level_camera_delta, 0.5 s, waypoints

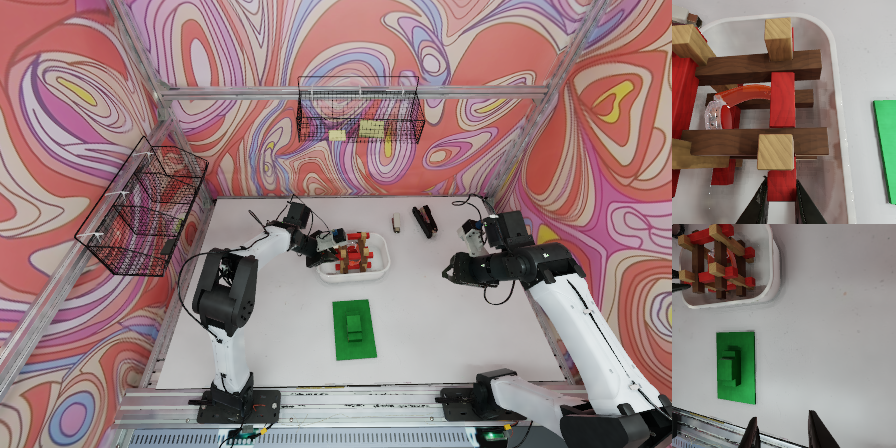R 281 632 365, -35 86 39, 93 36 4, 28. L -8 779 512, 70 70 12, 8 9 -99, 15. Camera 885, 0 77 64, 100 0 0

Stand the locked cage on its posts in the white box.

R500500500500500500499 L498509497499499501485
